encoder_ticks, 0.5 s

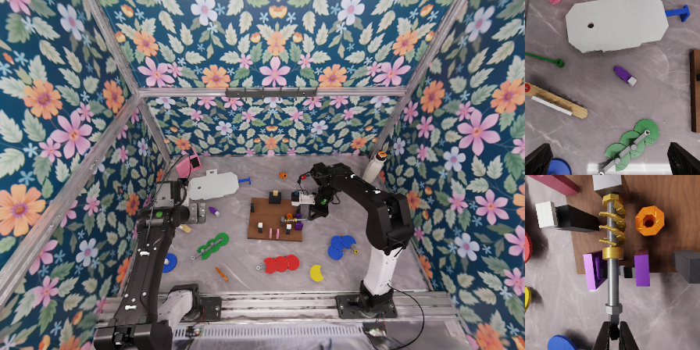R joints 19 111 89 -74 -19 -58, 307 -145 92, -21 28 -94, 94 -20 -27, 8. L joints 5 59 60 -56 3 3, 270 316 211, 57 0 -82, 0 -100 0, 94. Camera -119 62 883, 64 -1 -77, -1 -100 0
2259,3309,3066,1211,1834,1386,8,2100,2715,2733,1416,2083,2080,94

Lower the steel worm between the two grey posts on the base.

2222,3297,3004,1270,1768,1334,0,2100,2715,2733,1416,2083,2080,94
